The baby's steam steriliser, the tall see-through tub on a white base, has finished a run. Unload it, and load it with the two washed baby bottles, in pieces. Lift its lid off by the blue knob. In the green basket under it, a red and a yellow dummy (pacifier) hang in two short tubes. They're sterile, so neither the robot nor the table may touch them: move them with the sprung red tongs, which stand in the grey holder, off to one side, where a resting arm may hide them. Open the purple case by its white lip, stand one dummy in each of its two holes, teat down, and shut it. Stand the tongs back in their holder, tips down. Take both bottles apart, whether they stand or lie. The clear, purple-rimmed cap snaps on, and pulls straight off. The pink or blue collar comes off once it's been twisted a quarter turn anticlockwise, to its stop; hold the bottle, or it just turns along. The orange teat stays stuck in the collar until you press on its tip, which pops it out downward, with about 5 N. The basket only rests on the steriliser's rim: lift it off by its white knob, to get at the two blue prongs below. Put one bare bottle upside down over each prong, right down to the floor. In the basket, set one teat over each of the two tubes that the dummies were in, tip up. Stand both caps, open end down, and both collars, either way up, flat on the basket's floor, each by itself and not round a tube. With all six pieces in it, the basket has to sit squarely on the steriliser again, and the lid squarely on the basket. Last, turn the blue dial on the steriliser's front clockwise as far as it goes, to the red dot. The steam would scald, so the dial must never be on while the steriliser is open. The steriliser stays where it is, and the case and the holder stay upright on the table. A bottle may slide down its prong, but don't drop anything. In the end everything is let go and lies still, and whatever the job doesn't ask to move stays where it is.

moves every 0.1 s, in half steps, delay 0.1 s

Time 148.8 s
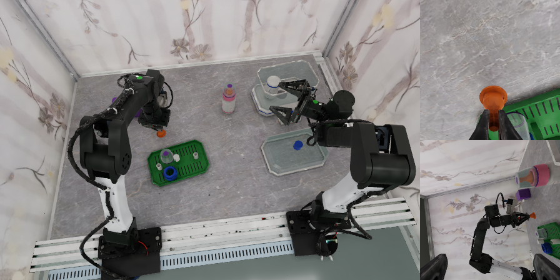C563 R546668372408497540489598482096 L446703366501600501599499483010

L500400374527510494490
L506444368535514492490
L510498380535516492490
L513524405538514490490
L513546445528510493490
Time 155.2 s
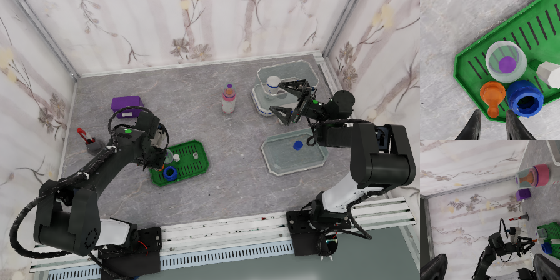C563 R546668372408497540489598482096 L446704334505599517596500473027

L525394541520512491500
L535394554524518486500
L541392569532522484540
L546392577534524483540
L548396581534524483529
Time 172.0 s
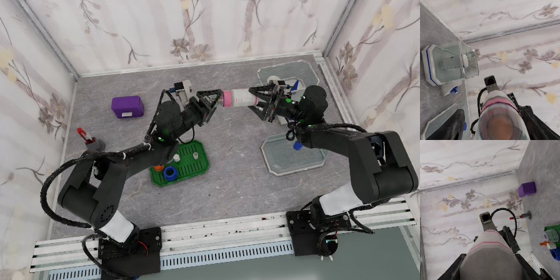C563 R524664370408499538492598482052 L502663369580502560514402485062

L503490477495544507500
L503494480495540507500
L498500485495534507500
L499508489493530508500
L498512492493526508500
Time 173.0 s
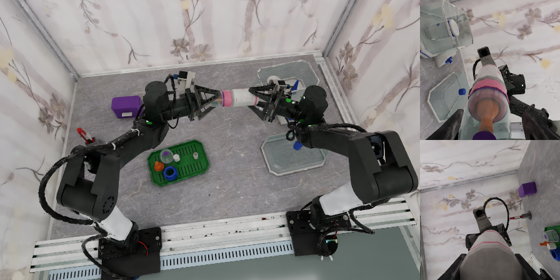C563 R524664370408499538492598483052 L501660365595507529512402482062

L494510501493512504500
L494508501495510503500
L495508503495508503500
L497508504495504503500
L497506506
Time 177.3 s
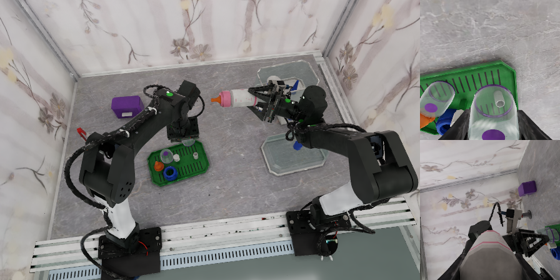C563 R523664369407499538492598482052 L473703352508599509599491512047

L478520480494500515490
L479516480493500513490
L476516474492500514490
L475516473490498515490
L478514473489500513490
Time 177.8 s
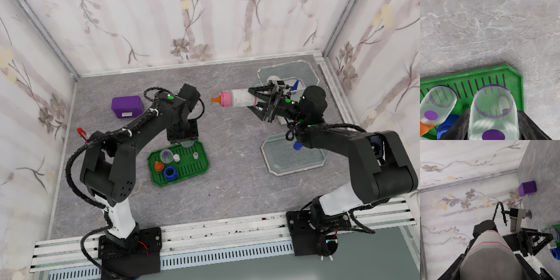C563 R523664369407499538492598482052 L471705353505599510599494512047

L483510478491498509490
L488508484492498507490
L493506488496500505490
L497502495
hold
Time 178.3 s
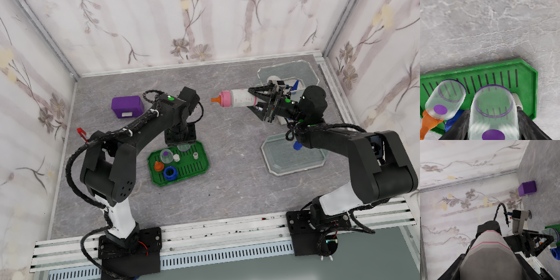C563 R523664369407499538492598482052 L469706350500600507599499513047

hold
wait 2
L504514503
L507528505503498498490
L507538505
L509536509
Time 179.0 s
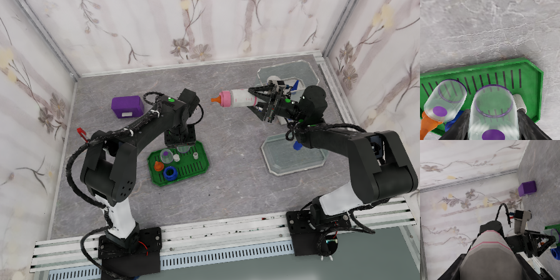C563 R523664369407499538492598482052 L468710349499600505599500513047

L510528513505500497490
L512516516507500496490
L511512515505500497490
L508514509
L506516506
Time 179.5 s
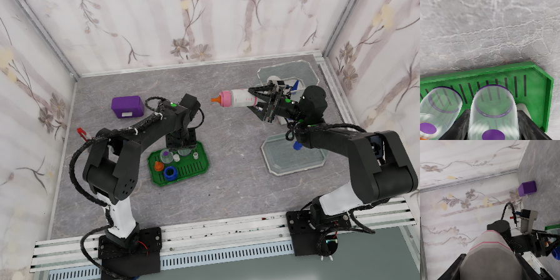C563 R523664369407499538492598482052 L469714349499600506599500513047

L505520504
L505520504
L507514508
L508506509
L509500511
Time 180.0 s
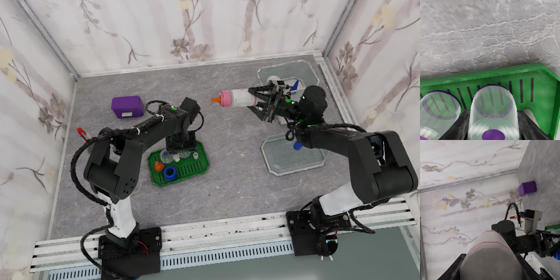C563 R523664369407499538492598482052 L468717348499600505599500513047

L508500509
L508500509
L508500509
L507500508
L505500504
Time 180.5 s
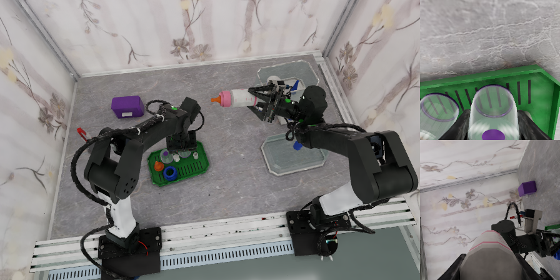C563 R523664369407499538492598482052 L469717349500600506599500513047

L503498505
hold
hold
hold
L501500502498500501514
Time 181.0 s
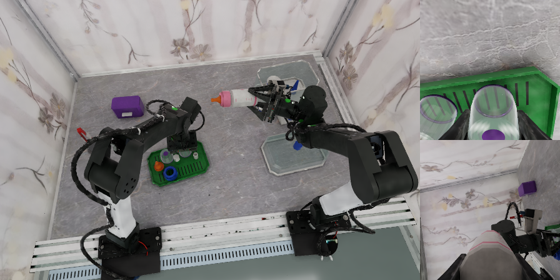C563 R523664369407499538492598482052 L469717349500600507599499513047

L501500502498500501510
L501498502498500501506
L500494500
L500494500
L499496498
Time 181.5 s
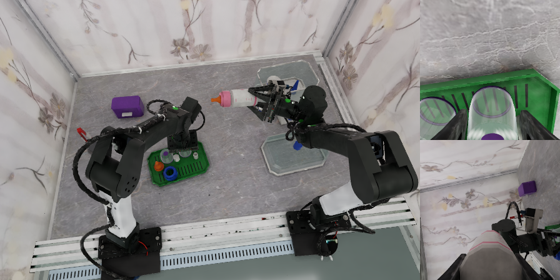C563 R523664369407499538492598482052 L469718350500600507599499513056

hold
L499472498
L497446499
L501418497503500489500
L501400493507502480500
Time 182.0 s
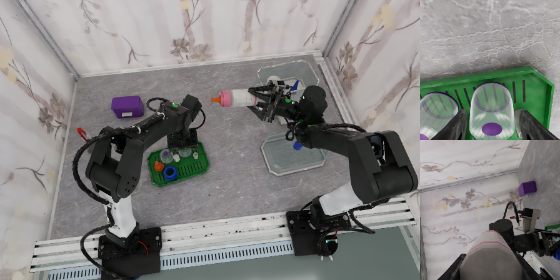C563 R523664369407499538492598482052 L470713351500600506599500513056

L512384484516512454500
L524374486526518432500
L526386490532526422520
L532402491537530422520
L539416503542536424511
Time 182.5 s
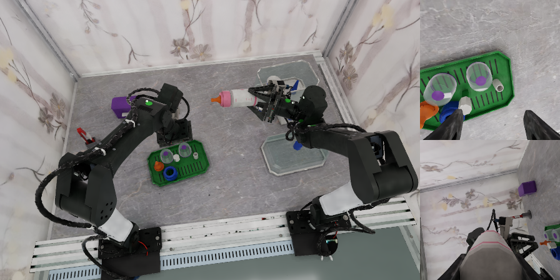C563 R523664369407499538492598482052 L470692348532593519594466506075

L544418512549540424500
L546412525557544426500
L546406529564546430500
L548402533570548433500
L546400529575550437500
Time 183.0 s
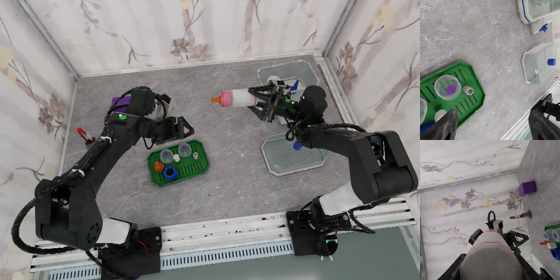C563 R523664369407499538492598482052 L474683350568567529573435480075

L544398530580550442500
L542396529583552444500
L540398530586552449500
L538406531585552455500
L545412535580550462500
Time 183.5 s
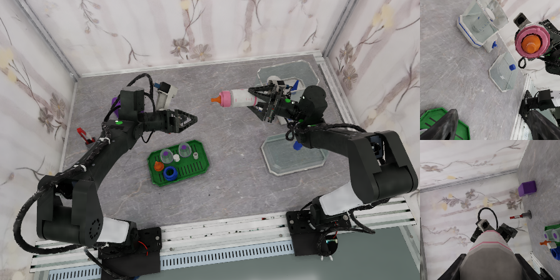C563 R523664369407499538492598482052 L481671358590532529544431442075

L551412538578546468500
L565424530562536476500
L573434519549528481500
L558446497536522487500
L531458494526514490500
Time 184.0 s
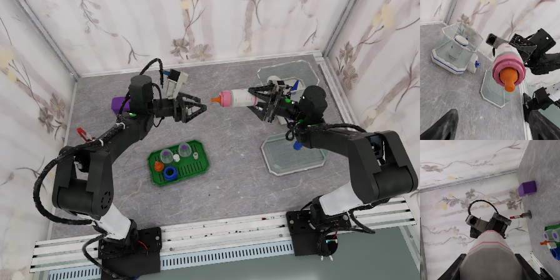C563 R523664369407499538492598482052 L492665365597516519524444421075

L507466496521508493500
L499468498519506494500
L498470497519506494500
L498470497519506494500
L498474497518506495500
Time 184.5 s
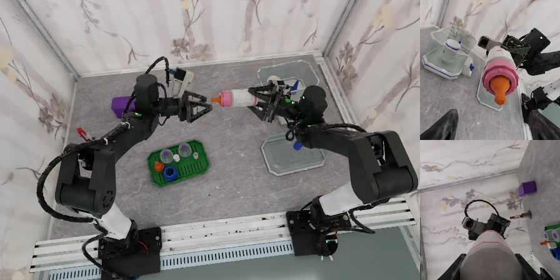C563 R523664369407499538492598482052 L494663364598513517522446419075

L499480498514504497500
L497486499510502497500
L498490501506502499500
L498494501
hold
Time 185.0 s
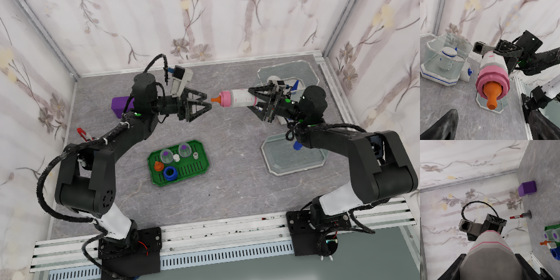C563 R523664369407499538492598482052 L493660364598510515518451415075

hold
L500504500
hold
hold
hold
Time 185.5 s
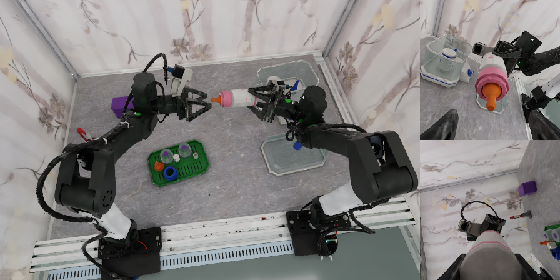C563 R523664369407499538492598482052 L493660364598510515518452414075

hold
hold
hold
hold
hold
hold
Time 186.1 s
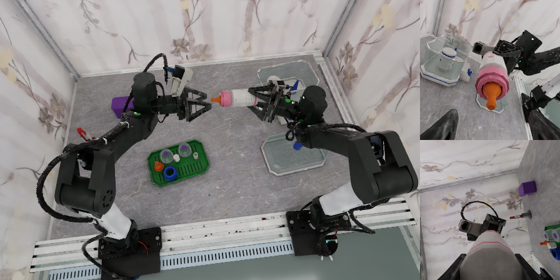C563 R523664369407499538492598482052 L493661364598510515518451415075

hold
L519500505
L536500512499500498500
L535502513
L542508513
L541508511
L542502513
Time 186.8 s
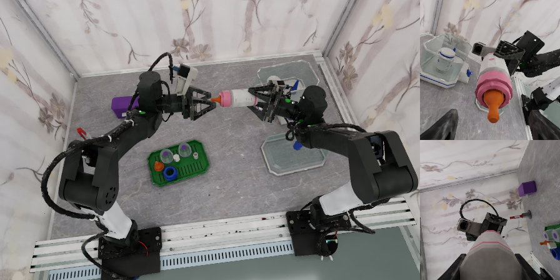C563 R523664369407499538492598482052 L498661365598511515518450415075

L534500511
L526498510
L524500510
L525500509
L527500508503500496500
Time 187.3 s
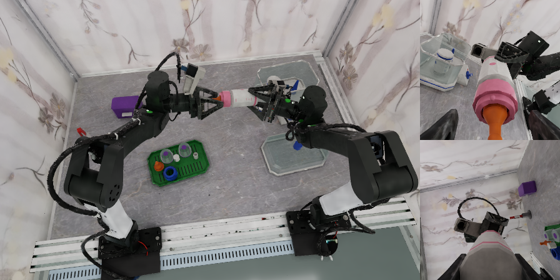C563 R523664369407499538492598482052 L503662366598511515518450416075

L526500506
L526500506
L521498504
L515496506
L510496506
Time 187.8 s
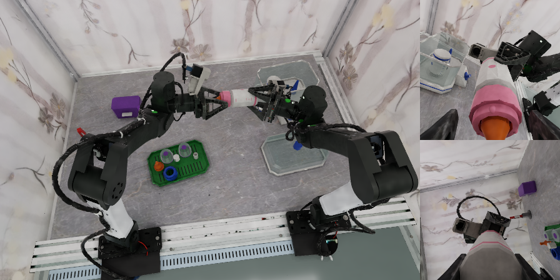C563 R523664369407499538492598482052 L506662366598510514517449415075

L508498507
L507498505
L507498505
L508498502
L505498502
L503498501
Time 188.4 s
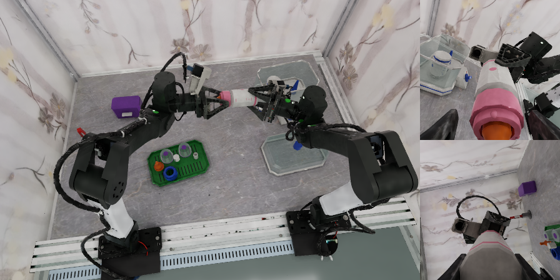C563 R523664369407499538492598482052 L507662367598509515517450415075

hold
hold
hold
hold
L500502500498500501462
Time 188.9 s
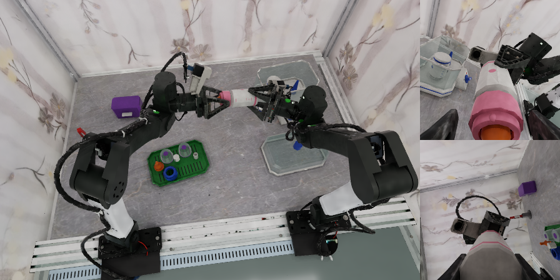C563 R523664369407499538492598482052 L507662367598509515517450415075

L500502500498500501462
L500502500498500501480
L498502501498500501489
L498504501498500501489
L500502500498500501489
L500504500476498498490
L500504500451496495490
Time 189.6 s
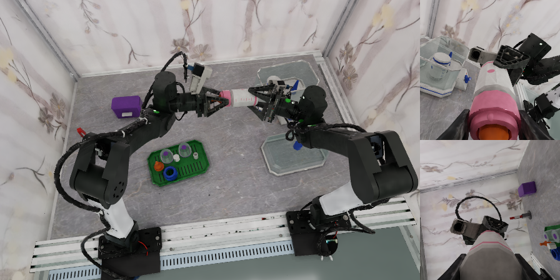C563 R523664370408499538492598482052 L507662367598509515517450415049

L500504500426494491490
L500504500409494489490
L499504498399492488490
L499502498396492487490
L499502498396492487490
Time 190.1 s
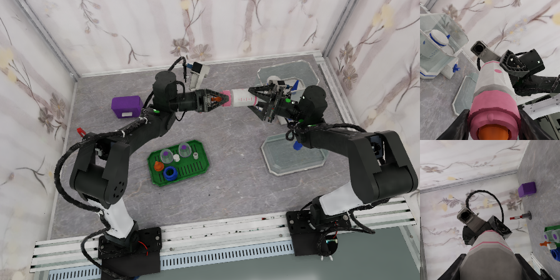C563 R524664370408500538492598482052 L507662367598510515516415450049

L499502498395492488490
L499502498395492488490
L499502498392492487490
L498502497395492485490
L500502496395492485490
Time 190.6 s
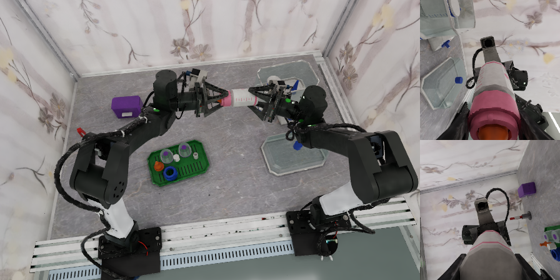C563 R524664370408500539492598482052 L507663367598511515510401506049

L500500496413494487490
L500500496428496490490
L500500496452498492490
L500500496470500496490
L501500497483502498490
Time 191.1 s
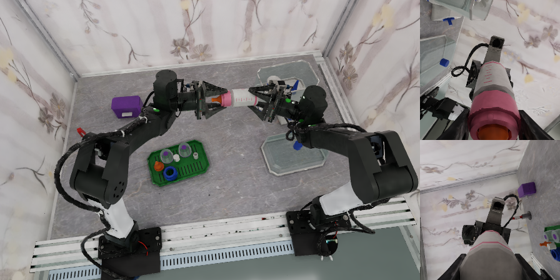C563 R524664370408500539492598482052 L507663367598511515503410544049

L501500497490502499490
L481498495495502498490
L459500493
L441498489
L430498486
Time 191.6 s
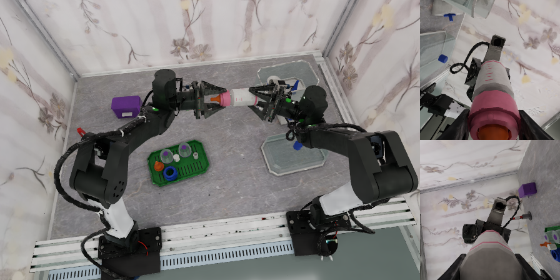C563 R524664370408499539492598483052 L505662367599510513503412547049

L445498487
L469496481
L490490474
L494490473503506501490
L496490472503506501490
